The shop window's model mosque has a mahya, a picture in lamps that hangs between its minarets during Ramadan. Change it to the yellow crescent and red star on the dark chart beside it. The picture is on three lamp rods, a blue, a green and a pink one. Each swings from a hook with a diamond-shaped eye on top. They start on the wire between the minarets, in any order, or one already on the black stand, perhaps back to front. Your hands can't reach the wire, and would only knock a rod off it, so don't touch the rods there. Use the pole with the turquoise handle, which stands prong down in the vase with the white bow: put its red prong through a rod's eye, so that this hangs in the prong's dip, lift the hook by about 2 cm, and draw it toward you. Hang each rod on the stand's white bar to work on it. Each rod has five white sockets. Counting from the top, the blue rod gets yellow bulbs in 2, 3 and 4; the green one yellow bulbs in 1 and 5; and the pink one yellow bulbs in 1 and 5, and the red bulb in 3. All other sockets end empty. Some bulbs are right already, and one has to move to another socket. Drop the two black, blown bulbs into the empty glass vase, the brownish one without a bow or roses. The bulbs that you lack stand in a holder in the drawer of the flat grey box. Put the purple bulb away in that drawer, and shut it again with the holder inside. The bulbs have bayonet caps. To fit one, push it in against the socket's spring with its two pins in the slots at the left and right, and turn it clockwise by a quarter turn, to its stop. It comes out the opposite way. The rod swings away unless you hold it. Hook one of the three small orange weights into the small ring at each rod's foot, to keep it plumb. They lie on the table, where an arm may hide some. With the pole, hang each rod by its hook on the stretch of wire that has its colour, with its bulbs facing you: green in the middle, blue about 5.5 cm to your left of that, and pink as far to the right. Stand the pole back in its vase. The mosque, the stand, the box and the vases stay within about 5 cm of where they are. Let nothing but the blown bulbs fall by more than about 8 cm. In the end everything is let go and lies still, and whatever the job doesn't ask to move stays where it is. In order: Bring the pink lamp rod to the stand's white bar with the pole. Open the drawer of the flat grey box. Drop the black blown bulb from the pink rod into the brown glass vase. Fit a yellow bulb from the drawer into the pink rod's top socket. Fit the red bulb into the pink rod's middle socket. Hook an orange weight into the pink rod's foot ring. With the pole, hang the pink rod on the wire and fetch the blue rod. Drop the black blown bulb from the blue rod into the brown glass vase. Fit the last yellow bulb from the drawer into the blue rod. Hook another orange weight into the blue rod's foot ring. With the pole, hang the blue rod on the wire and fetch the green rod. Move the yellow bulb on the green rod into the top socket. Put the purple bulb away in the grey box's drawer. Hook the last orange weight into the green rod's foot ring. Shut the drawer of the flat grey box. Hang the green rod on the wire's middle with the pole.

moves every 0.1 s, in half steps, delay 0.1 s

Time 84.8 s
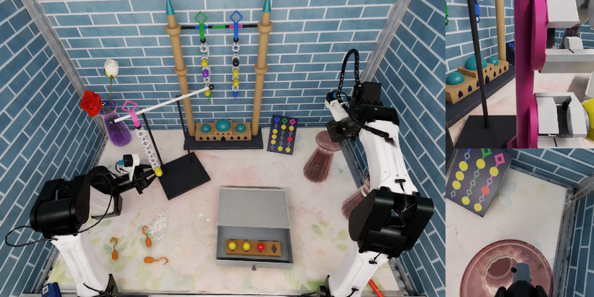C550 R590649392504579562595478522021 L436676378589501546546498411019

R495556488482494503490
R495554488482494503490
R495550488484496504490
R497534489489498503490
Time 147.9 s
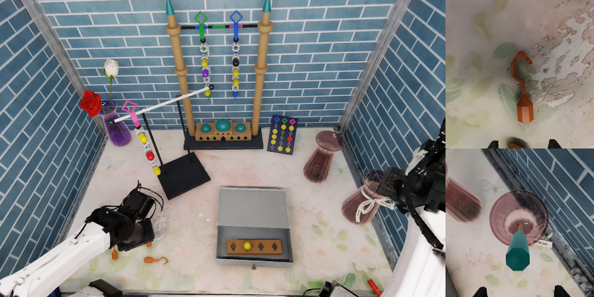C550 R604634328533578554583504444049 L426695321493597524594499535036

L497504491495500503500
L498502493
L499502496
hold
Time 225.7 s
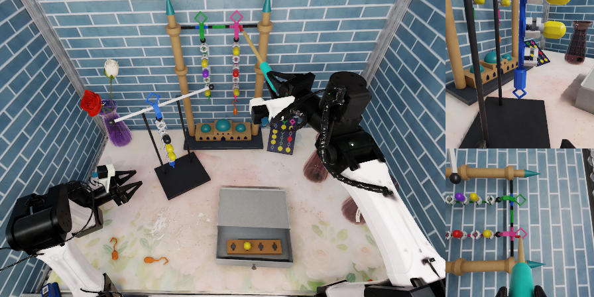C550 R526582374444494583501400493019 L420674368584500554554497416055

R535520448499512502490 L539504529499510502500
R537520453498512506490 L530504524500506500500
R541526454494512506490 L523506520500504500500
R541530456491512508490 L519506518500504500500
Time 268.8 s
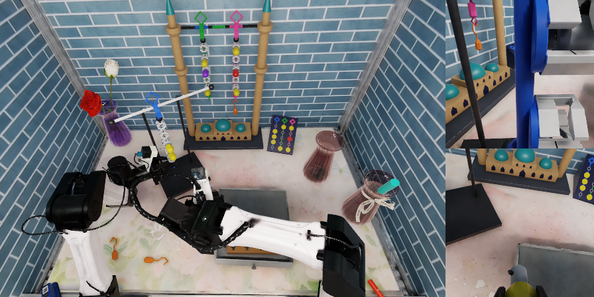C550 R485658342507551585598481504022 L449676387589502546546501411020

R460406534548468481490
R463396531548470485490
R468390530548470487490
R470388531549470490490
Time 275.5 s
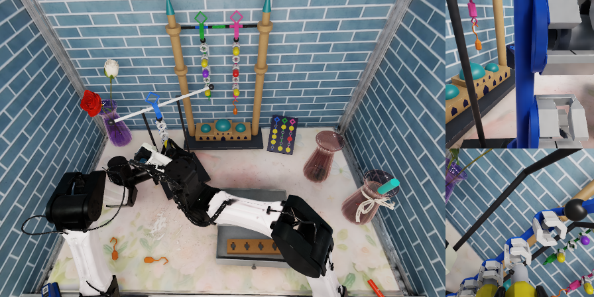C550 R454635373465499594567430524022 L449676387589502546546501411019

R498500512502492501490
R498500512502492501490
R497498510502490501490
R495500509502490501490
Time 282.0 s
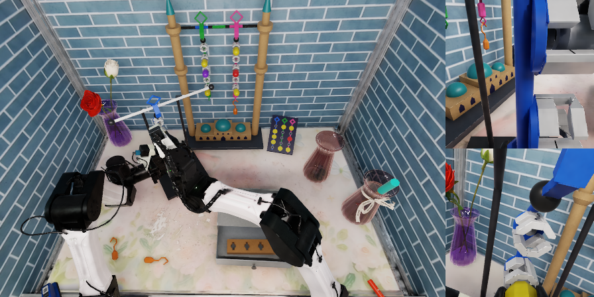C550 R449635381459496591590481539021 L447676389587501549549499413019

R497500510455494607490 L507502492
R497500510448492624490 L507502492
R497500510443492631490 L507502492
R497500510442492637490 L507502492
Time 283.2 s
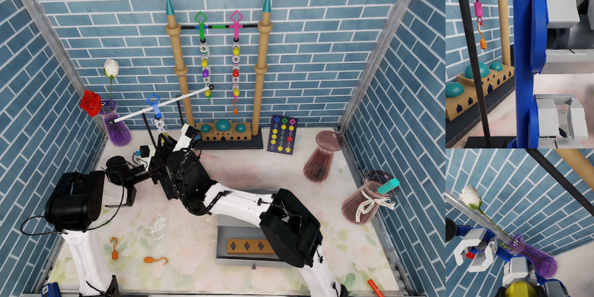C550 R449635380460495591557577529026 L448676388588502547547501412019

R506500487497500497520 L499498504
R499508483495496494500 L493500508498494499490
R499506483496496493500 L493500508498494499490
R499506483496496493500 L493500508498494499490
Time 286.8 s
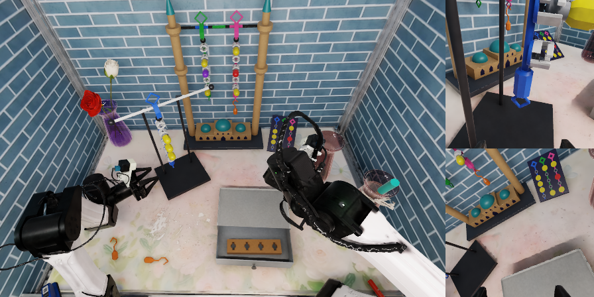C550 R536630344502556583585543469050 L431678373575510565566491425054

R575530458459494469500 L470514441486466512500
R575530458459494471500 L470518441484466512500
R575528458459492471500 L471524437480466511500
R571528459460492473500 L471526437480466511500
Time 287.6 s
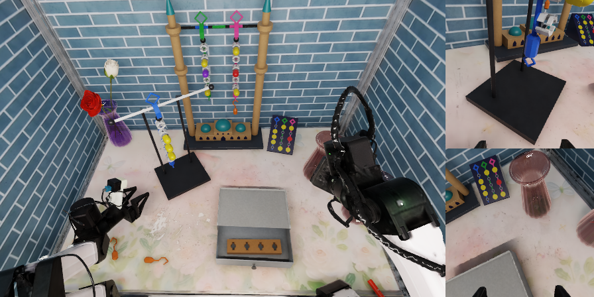C550 R565627336521568570587519455050 L423678355548525584588490453054

R563518477468490482500 L477544432470474510491
R559520485471490487500 L480548435469478507485
R559522491474488490500 L481554438463478505490
R559524497477486493500 L481556440459478504495
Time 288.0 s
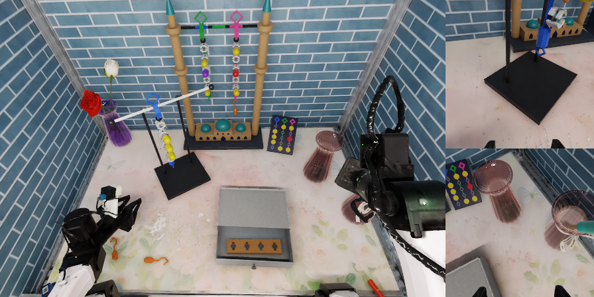C550 R580625332531570564585509449050 L419676346535531589594493466038

R543526503480486496500 L484552451463482503500
R541530510484484499500 L480538454463482503500
R545538516487482502500 L477526458463482503500
R539542516486484504500 L483514466472486504500
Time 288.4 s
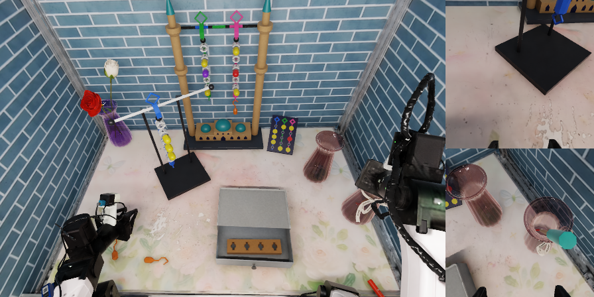C550 R591625330536571561584504446050 L416682339525546585597489478036

R540552512483490507500 L484516464472486502500
R543554511484494510500 L483522461470486501500
R548558506484500512500 L484516464472486502500
R533554508484498512500 L483514461468484501500
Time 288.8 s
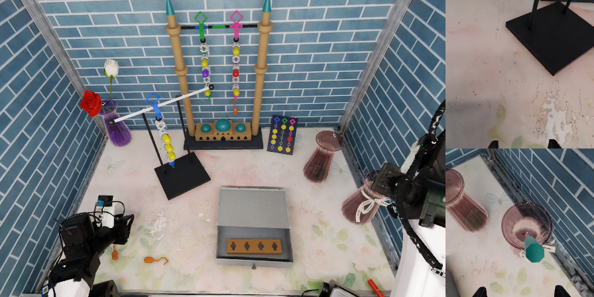C550 R601628328539571558582502442050 L414684335518558579598488486036

R512544516486490512500 L480516456464480502500
R499536518488488511500 L475520451460476502500
R495536517488488511500 L475528446456476501500
R493536517488490513500 L475532444452476500500
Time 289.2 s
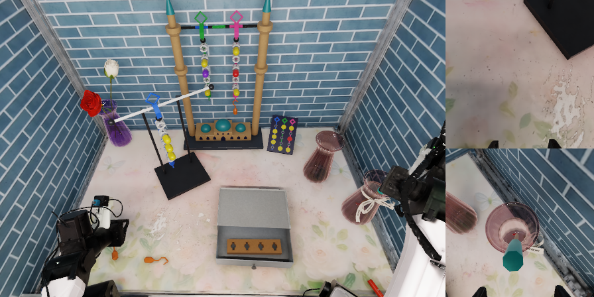C550 R605630327541572556581500441050 L410684330510570571599488499036

R493536515488492513500 L478532443452476500500
R493536515488492513500 L476530442452476500500
R493536515488492513500 L476528441452474500500
R493532510490494512500 L476528441452474500500
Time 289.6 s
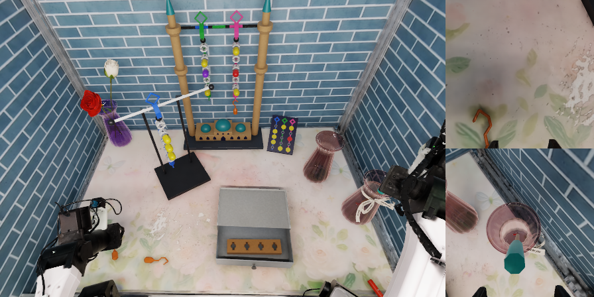C550 R606631328539573556582501442050 L407688324502584554599489513036

R491522503493496508500 L478528441454476501500
R490514497496498505500 L483520453466482500500
R493508496 L484516455468484501500
R497506497 L485512460471484500500
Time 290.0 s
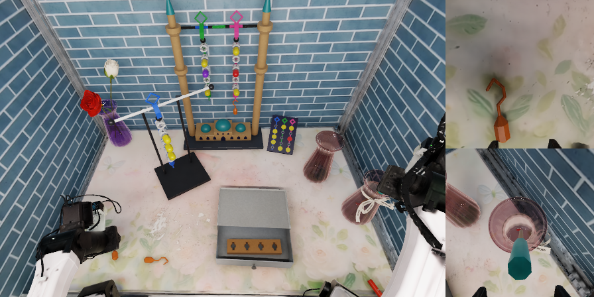C550 R605634329535576554583502444050 L404692318498593536597492525036

L487512460473486500500
L490512464477488499500
L492512466477490499500
L493510469477490499500
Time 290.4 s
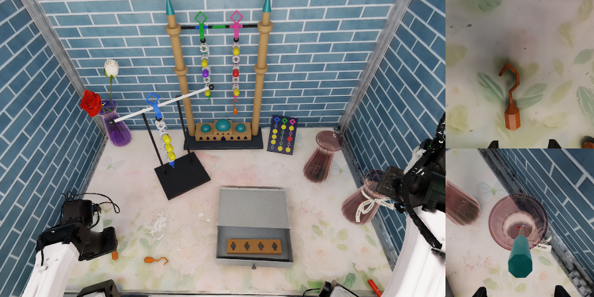C550 R605635329535577554583502444050 L402693315496597525595495532036

L492510470475490499500
L492510470478490497500
L494508471482490499500
L496504474485492500500
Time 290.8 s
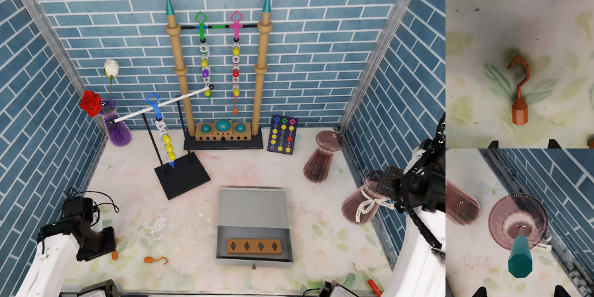C550 R605635329535577554583502444050 L400695313496599516593498536036

L501502477488496498500
L500500479490498499500
L502498480492498500500
L503498478492498500500
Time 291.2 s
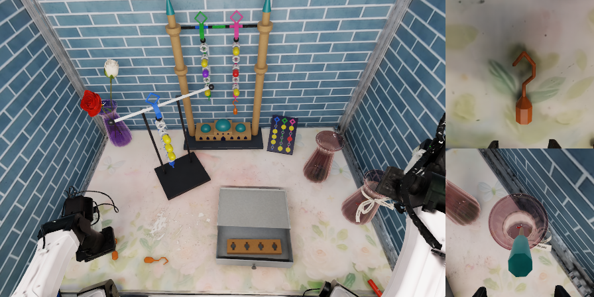C550 R605635329535577554583502444050 L400696313496599513593499538036

L503498478492498500500
L503498482
L502498488
L502500494
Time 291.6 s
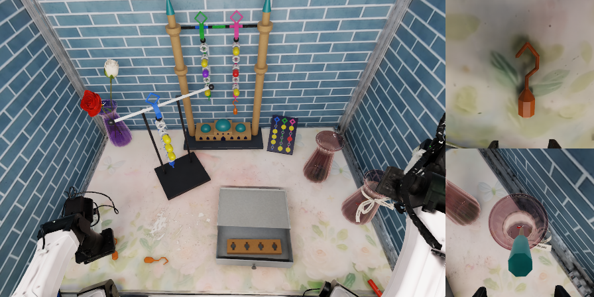C550 R605635329535577554583502444050 L400696311496599510592500538036

hold
hold
hold
hold
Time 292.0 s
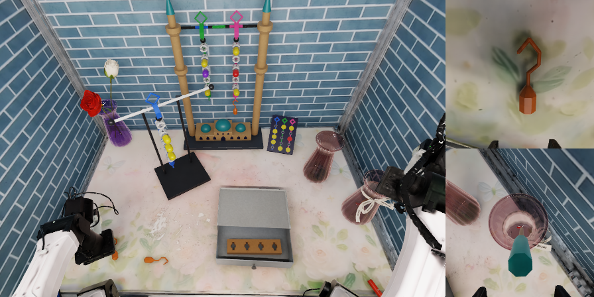C550 R605635329535577554583502444050 L400696310496600509592500539036

L497518518508502500500
L493534536512502502500
L496552534510502501500
L501562523504504501500
L504560514
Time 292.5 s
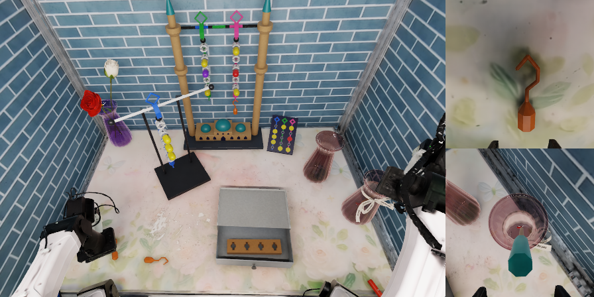C550 R605635329535577554583502444050 L399699313495599512592500539036

L505552512
L503544503502502501500
L504544493496500499500
L505534491
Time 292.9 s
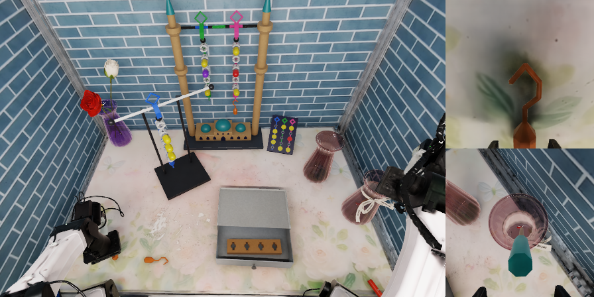C550 R605635329535577554583502444050 L400707313495599511592500538036

L504524493
L503516497500502500494
L504514495500502500494
L504514493498502499488
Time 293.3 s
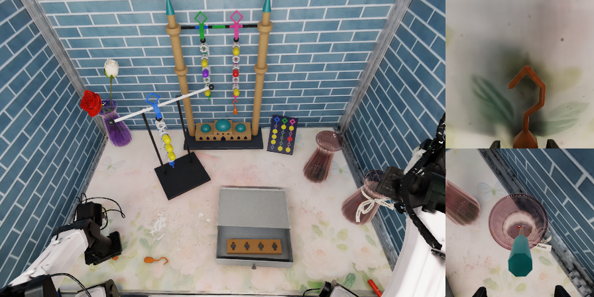C550 R605635329535577554583502444050 L400709313496599510592500539032

L504512493498502499488
L501506498500502500488
L501504498500502500489
L500502500500502500490
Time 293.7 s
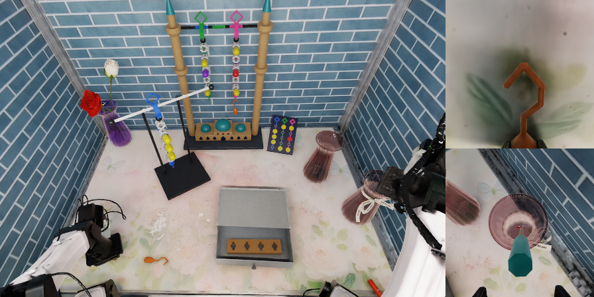C550 R605635329535577554583502444050 L400710313496599510592500538017

L501502498500500500494
L501502498500500500494
L500480494498496501494
L497456489496492501504
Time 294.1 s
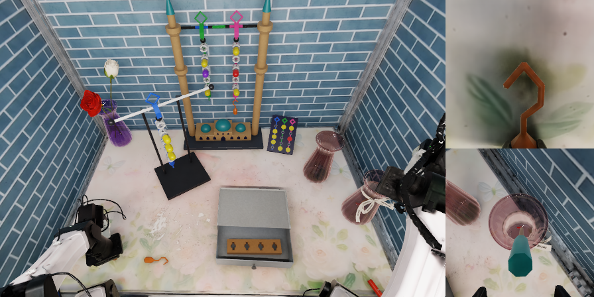C550 R605635329535577554583502444050 L400710313496599510592500538017

L496438513507492511500
L493426544519492518500
L512438564530500526500
L527450569531504528500
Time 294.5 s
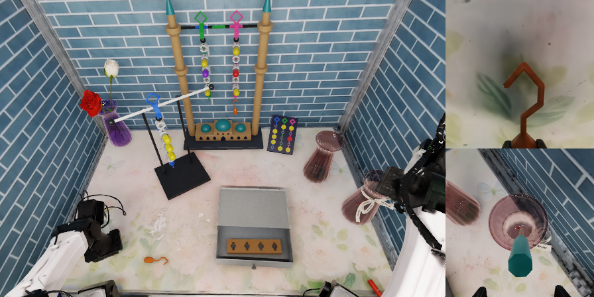C550 R605634329535577554583502444050 L401703315490598515593503538017

L521464554525502520500
L521466563532500520500
L526464573537500524500
L530466568533504521500
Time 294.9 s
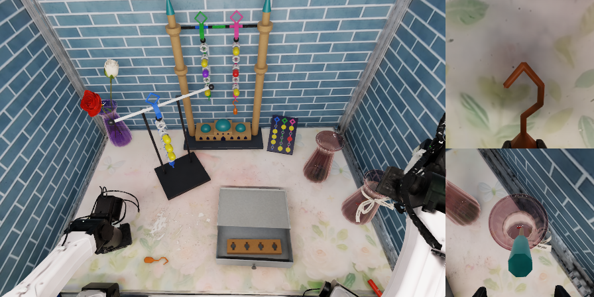C550 R605634329535577554583502444050 L407701322482595526595510530017

L533468571535504521500
L534466575539504522500
L530466568535504521500
L534464573537506522500
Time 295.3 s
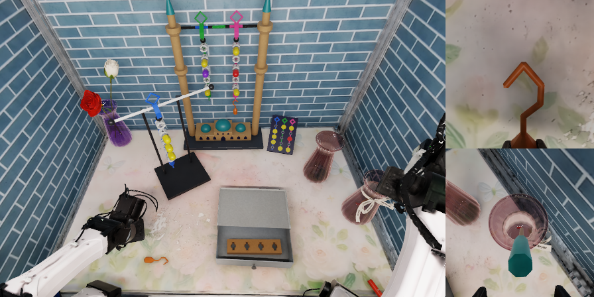C550 R605634329535577554583502444050 L414699330475588539596517522017

L539460579541508523500
L535462571536508519500
L543456578540510519500
L547450585544510522500
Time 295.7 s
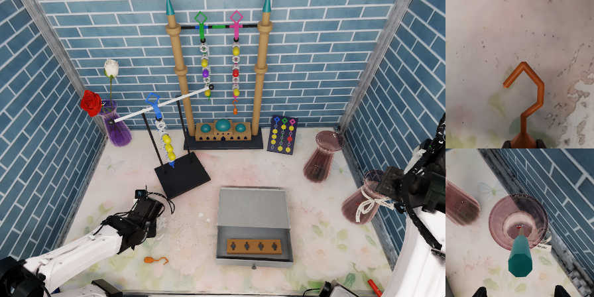C550 R605634329535577554583502444050 L421699337470580551595526515017

L542452575538508518500
L549446580540510519500
L553440587546512520500
L548446575540510519500
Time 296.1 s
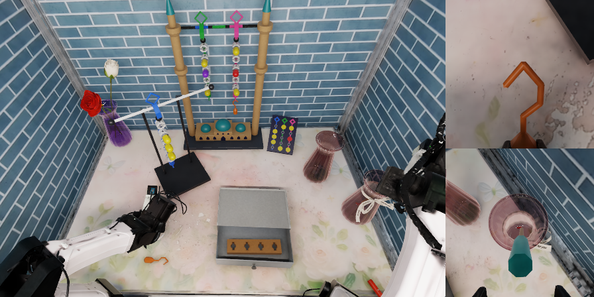C550 R605634329535577554583502444050 L427698345467570563593534511017

L553444579542512519500
L556438584544512520500
L553440575542510515500
L558438576543512515500
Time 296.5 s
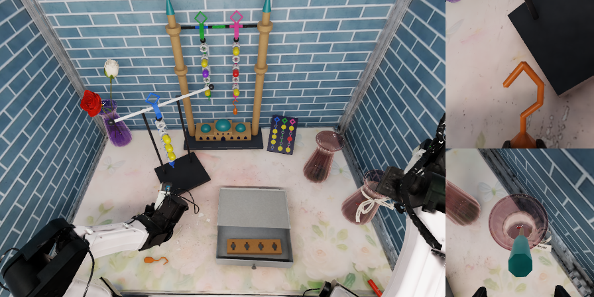C550 R605634329535577554583502444050 L435697353467558575590543506017

L562434579545514518500
L552440568540510514500
L553448566535512515500
L554452564535512515500
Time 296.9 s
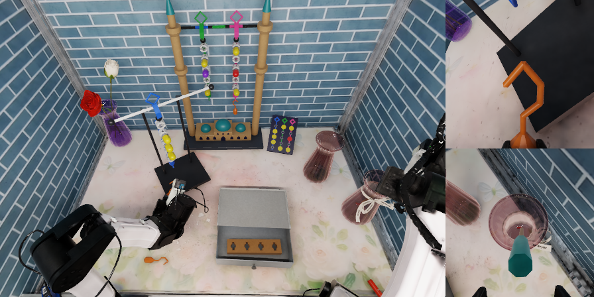C550 R605634329535577554583502444050 L442695360469545584585552504017

L546458556530510511500
L536466555525508508500
L525464554522506503500
L522468553518504501500
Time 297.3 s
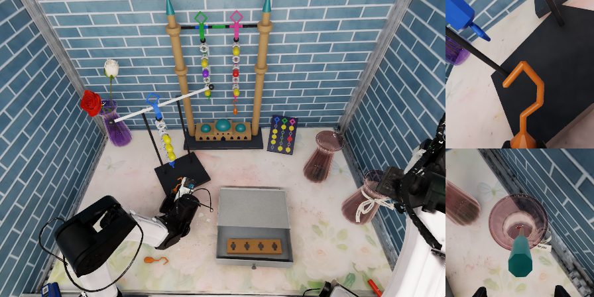C550 R605634329535577554583502444050 L447696366472536589580560501017

L511472547517502499500
L504470543514498496500
L500470540512498493500
L503470539513498491500
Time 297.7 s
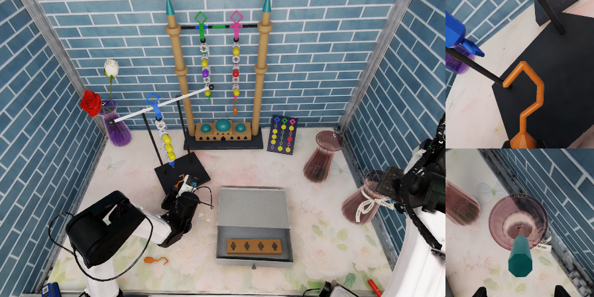C550 R605634329535577554583502444050 L447696370471533590577563502017

L502476536511498491500
L502480534511498493500
L505478533509498492500
L508476528511500493500
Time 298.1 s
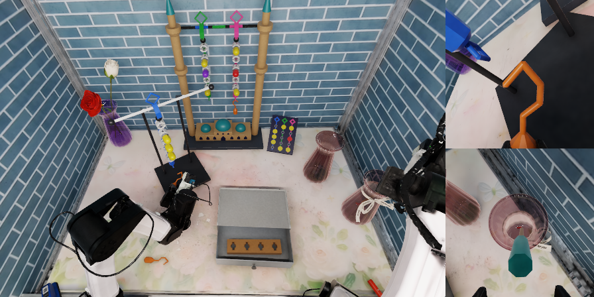C550 R605634329535577554583502444050 L445696372469532590577564504017

L511474524509500490500
L510476522509502492500
L510478522509502492500
L510478522509500492500
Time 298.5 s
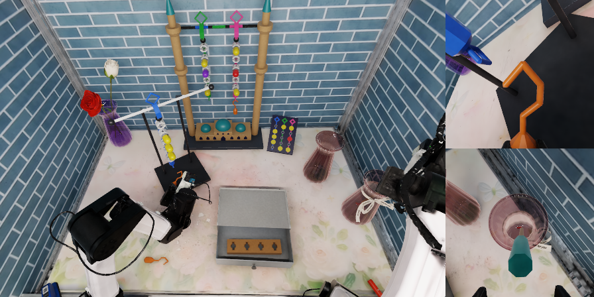C550 R605634329535577554583502444050 L445696373469532590577563504017

L509480517509500492500
L507486511506500494500
L503494505
hold
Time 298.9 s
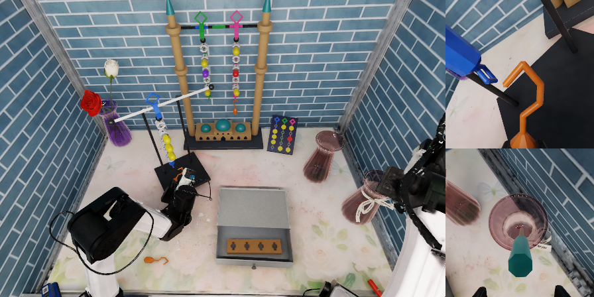C550 R605634329535577554583502444050 L446694375470530591579561506017

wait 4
L495500509
L491500516
L492500519499500502500
L493500517
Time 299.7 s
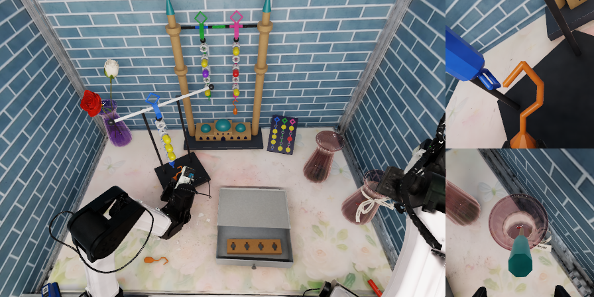C550 R605634329535577554583502444050 L445693377470529591580560507017

L494498513499500504500
L492498512
L492498514
L493500510
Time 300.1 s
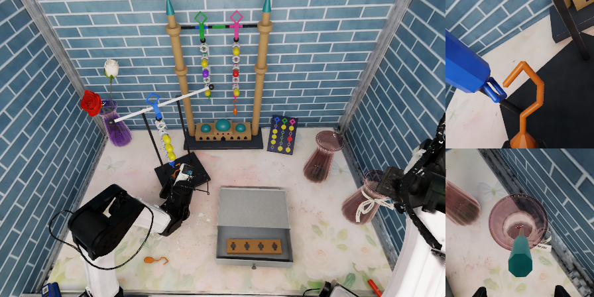C550 R605634329535577554583502444050 L444693379469529591580559508017

L496500507499500502500
L498500506
L501500504
hold
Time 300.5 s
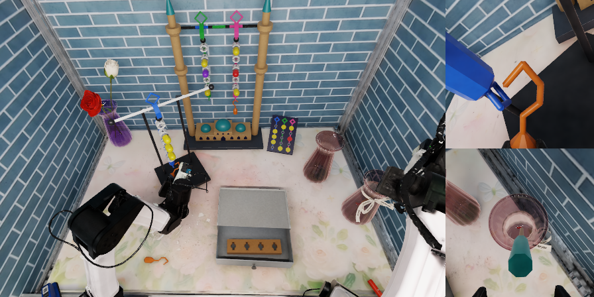C550 R605634329535577554583502444050 L443693381469529590580559509017

hold
hold
L501500498499500504500
L501498496
L497498495501496504500
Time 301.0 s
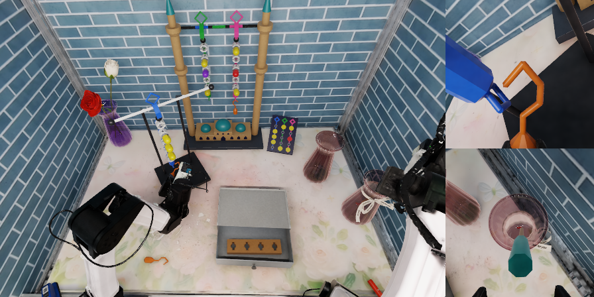C550 R605634329535577554583502444050 L443693381469529590580560508017

L494498494500494506500
L486500490500490508500
L483500488499486510500
L479500485498486512500
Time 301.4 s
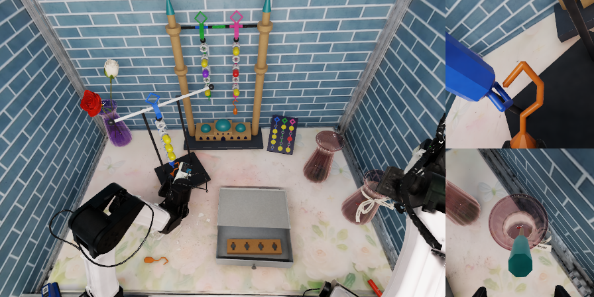C550 R605634329535577554583502444050 L442693381467529590579561510017

L478502483497484511500
L479504481496484513500
L479504479493484515500
L480504477495486515500
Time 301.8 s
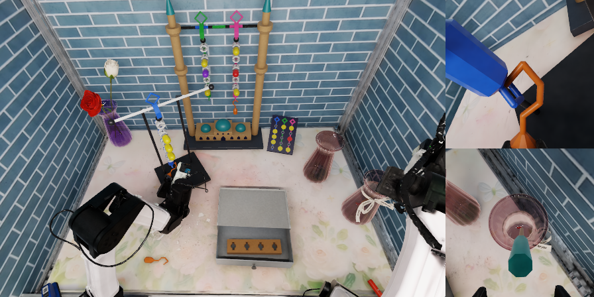C550 R605634329535577554583502444050 L440692380461527588576564514017

L480504477495486515500
L482504478496486513500
L484506478494488513500
L487506481495490511500
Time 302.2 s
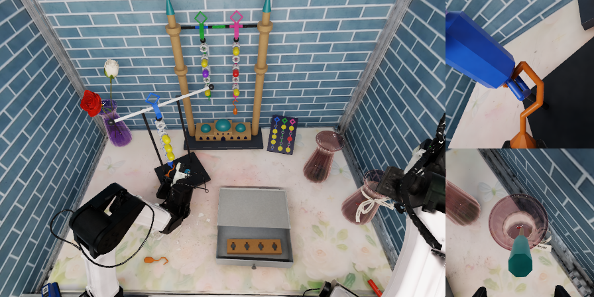C550 R605634329535577554583502444050 L438692379456526586572567517017

L490506484495494509500
L494504486496494507500
L494504486496496507500
L496506486496496507500
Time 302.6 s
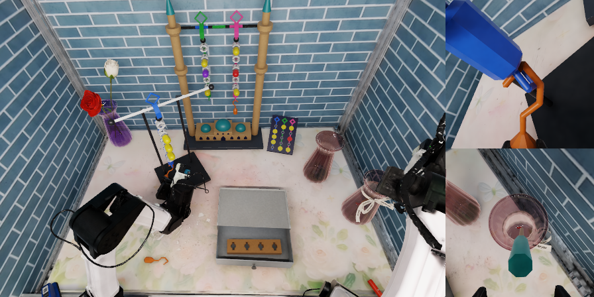C550 R605634329535577554583502444050 L437692378454525585571568518017

L495504490496496505500
L494504492
L495502494
hold
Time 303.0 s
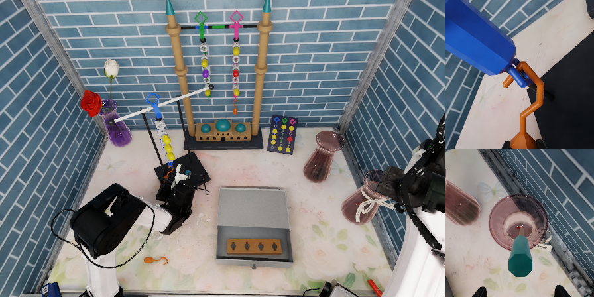C550 R605634329535577554583502444050 L437692377452525584569571518017

hold
hold
hold
L506504502508500481500
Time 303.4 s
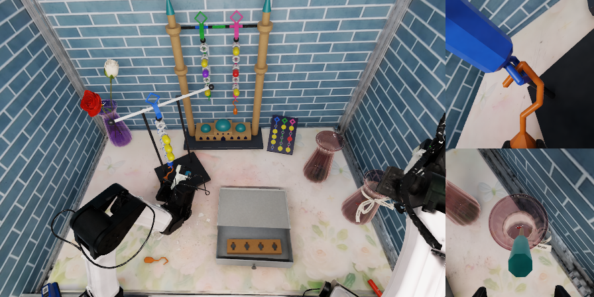C550 R605634329535577554583502444050 L437693376451526583568571518017

L513510506514500467500
L519514508518502455500
L526520512520504448500
L529522513521504444500
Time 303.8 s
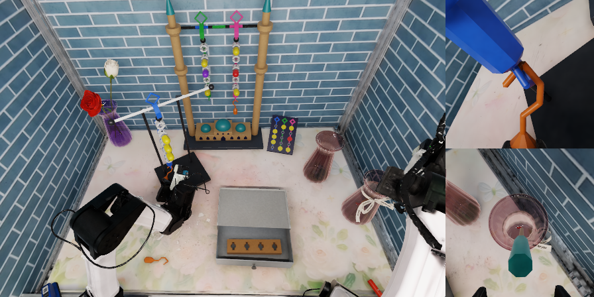C550 R605634329535577554583502444050 L437693377453526584576560524017

L531524514521506444500
L526520510516506455500
L526518510515506458500
L524516509514506460500
